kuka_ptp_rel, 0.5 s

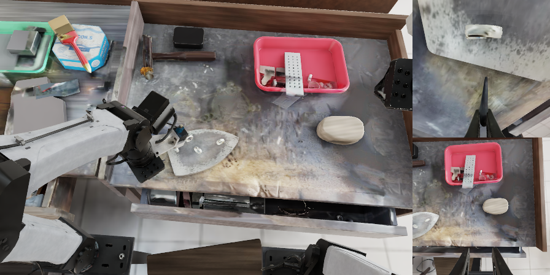R joints -13 76 97 -84 -7 -11, 273 -293 309, 47 2 -88, -1 -100 -3, 28. L joints -29 89 45 -46 0 22, 204 138 15, 0 1 -100, -78 -62 -1, 9. Camera -1 -10 705, 40 1 -92, 7 -100 1

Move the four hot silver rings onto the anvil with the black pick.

R: GRIP(28.7)
L: PTP_REL {A1 0.08, A2 0.08, A3 -0.05, A4 0.29, A5 0.07, A6 0.17}
L: GRIP(0.0)
